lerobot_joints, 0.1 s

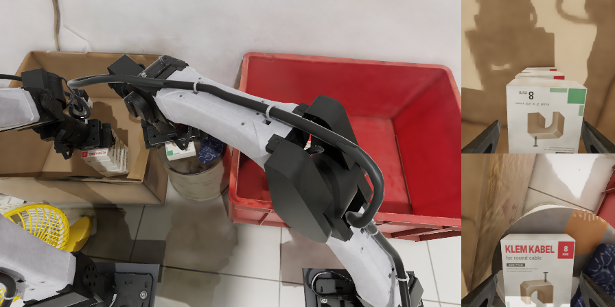R joints 53 137 120 -62 10 38, 329 136 217, 25 7 -97, 25 -97 0, 84. L joints 19 109 56 -24 3 9, 343 372 144, 25 4 -97, 16 -99 0, 84. Camera 46 6 730, 43 1 -90, 3 -100 0
{"right_j1.pos": 53.4, "right_j2.pos": 137.1, "right_j3.pos": 120.4, "right_j4.pos": -62.0, "right_j5.pos": 9.9, "right_j6.pos": 38.1, "right_grip.pos": 91, "left_j1.pos": 19.2, "left_j2.pos": 108.5, "left_j3.pos": 56.3, "left_j4.pos": -24.2, "left_j5.pos": 2.8, "left_j6.pos": 9.5, "left_grip.pos": 91}

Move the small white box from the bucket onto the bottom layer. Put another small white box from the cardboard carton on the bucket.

{"right_j1.pos": 53.3, "right_j2.pos": 137.9, "right_j3.pos": 120.6, "right_j4.pos": -62.4, "right_j5.pos": 9.8, "right_j6.pos": 38.3, "right_grip.pos": 92, "left_j1.pos": 19.2, "left_j2.pos": 108.5, "left_j3.pos": 56.3, "left_j4.pos": -24.2, "left_j5.pos": 2.8, "left_j6.pos": 9.5, "left_grip.pos": 91}
